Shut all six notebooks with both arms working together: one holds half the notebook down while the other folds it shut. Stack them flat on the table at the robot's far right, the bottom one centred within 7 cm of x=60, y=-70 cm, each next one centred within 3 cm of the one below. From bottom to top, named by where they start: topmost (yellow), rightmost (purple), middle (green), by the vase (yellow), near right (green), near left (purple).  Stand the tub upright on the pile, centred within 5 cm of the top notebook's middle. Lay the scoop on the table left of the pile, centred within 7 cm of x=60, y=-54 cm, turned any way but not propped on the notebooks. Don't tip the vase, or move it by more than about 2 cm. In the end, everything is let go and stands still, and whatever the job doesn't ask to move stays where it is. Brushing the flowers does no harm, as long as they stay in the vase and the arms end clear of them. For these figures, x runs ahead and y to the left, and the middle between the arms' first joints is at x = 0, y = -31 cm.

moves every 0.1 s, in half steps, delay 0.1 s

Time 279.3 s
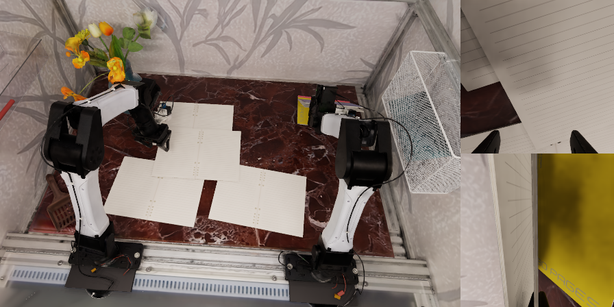C557 R585695428523558578495581442002 L444702383515599491594484469061

R495602446472496502500
R495594444468496502526
R495588442464496502526
R494576436462496502516
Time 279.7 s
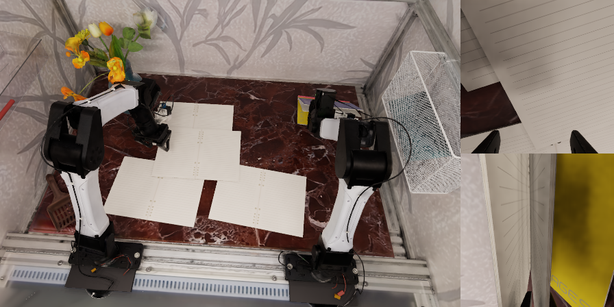C557 R584699426523558578495581441020 L444702384515599491594484469061

R494550438464496502500
R494530440462496502500
R495508444458496502500
R496478458466496502500
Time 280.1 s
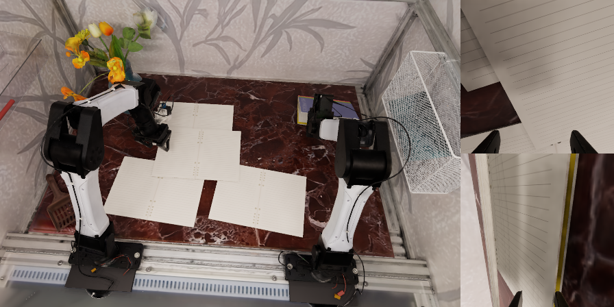C557 R584706420523570568495570429028 L444702384515599491594484469061

R496460470474496502500
R496466468478496501500
R496480466478496501500
R496488464478496501500
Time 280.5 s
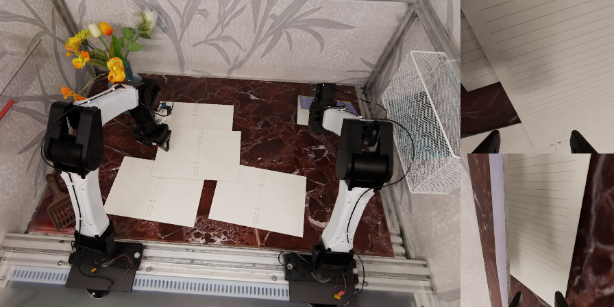C557 R584700420522575562495565424028 L444702384515599491594484469061

R496488466480496501500
R496484470482496501500
R496480474484498501500
R497482476486498503500
